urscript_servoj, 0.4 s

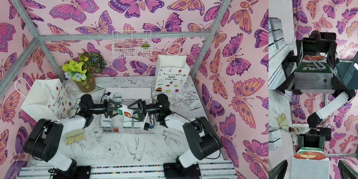R joints 22 90 38 51 -73 -91, 253 -25 241, -10 99 0, 0 0 100, 88. L joints -21 92 40 50 71 -90, 279 29 233, -2 -100 -2, 4 -2 100, 50. Camera -133 -40 919, 62 -1 -78, -3 -100 -1
servoj([0.3927, 1.5643, 0.6695, 0.8844, -1.2760, -1.5807]) # right
rq_move(12) # right
servoj([-0.3604, 1.6029, 0.6957, 0.8663, 1.2310, -1.5649]) # left
rq_move(117) # left

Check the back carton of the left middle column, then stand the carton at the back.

servoj([0.2563, 1.4196, 0.5573, 0.7981, -1.3946, -1.6115]) # right
rq_move(0) # right
servoj([-0.3567, 1.6084, 0.7112, 0.8567, 1.2384, -1.5485]) # left
rq_move(144) # left
